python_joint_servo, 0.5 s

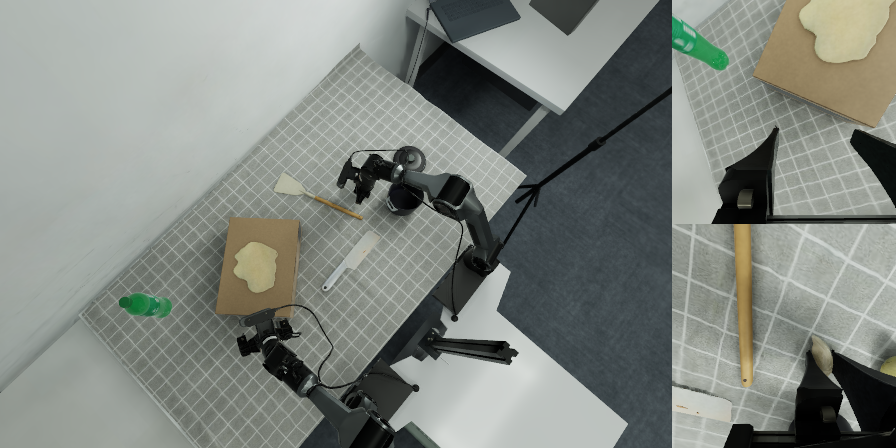R joints 7 125 -91 1 55 -14, 440 -232 18, 8 2 -100, 38 -92 1, 25. L joints 6 81 -55 -1 40 35, 344 326 154, 46 4 -89, -42 -87 -26, 91. Camera 184 188 1273, 18 -20 -96, -74 -67 0
right.servo_j([0.121, 2.190, -1.594, 0.011, 0.964, -0.240])
right.gripper.move(0.025)
left.servo_j([0.097, 1.406, -0.967, -0.022, 0.705, 0.602])
left.gripper.move(0.091)

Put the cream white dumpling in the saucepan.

right.servo_j([0.121, 2.046, -1.613, 0.014, 1.074, -0.235])
right.gripper.move(0.020)
left.gripper.move(0.092)
